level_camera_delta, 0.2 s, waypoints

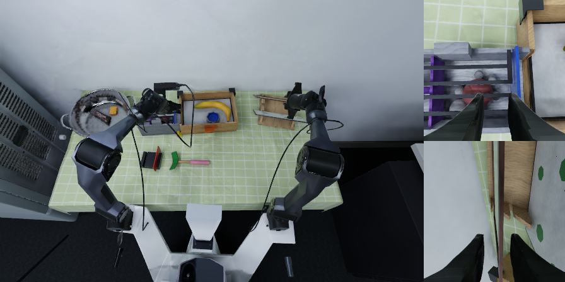R 335 752 587, -6 77 64, -14 62 -77, 21. L -180 781 560, 0 87 49, 100 -2 4, 20. Camera 938, 2 89 46, 100 -2 0

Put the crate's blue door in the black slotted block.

R506507501500500498499 L509504508498498502501
